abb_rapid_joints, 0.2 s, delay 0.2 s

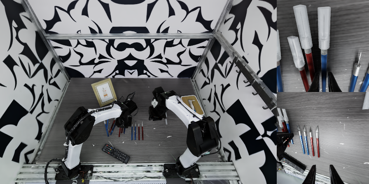R joints 21 94 74 -65 -18 22, 273 -146 119, -3 32 -95, -2 -95 -32, 22. L joints -46 118 83 -53 0 -39, 270 34 13, 1 0 -100, -9 -100 0, 17. Camera -121 -45 885, 63 -2 -78, -2 -100 1
T_ROB_R: MoveAbsJ [21.1,94.2,74.4,-64.9,-17.8,22.4], vmax, fine, tool0;
T_ROB_R: g_MoveTo 22.3;
T_ROB_L: MoveAbsJ [-45.5,117.9,83.0,-53.2,-0.1,-39.5], vmax, fine, tool0;
T_ROB_L: g_MoveTo 17.2;

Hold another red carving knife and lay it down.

T_ROB_R: MoveAbsJ [21.5,92.7,74.5,-64.1,-19.1,22.9], vmax, fine, tool0;
T_ROB_R: g_MoveTo 46.3;
T_ROB_L: MoveAbsJ [-45.5,117.9,83.0,-53.1,-0.1,-39.5], vmax, fine, tool0;
T_ROB_L: g_MoveTo 0.0;
